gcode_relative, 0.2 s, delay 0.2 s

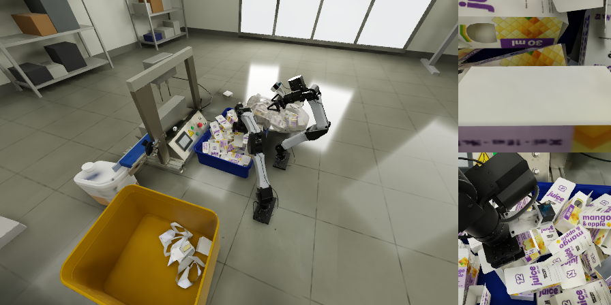R 143 -224 440, 85 -2 -53, 2 -100 7, 95. L 330 -184 179, 21 -27 -94, -92 -37 -10, 66. Camera -44 810 1017, 30 -65 -70, -91 -42 0

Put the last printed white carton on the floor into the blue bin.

T2 G91 G1 X0.1 Y0.6 Z0.7 A0.0 B0.0 C0.0 S64.4
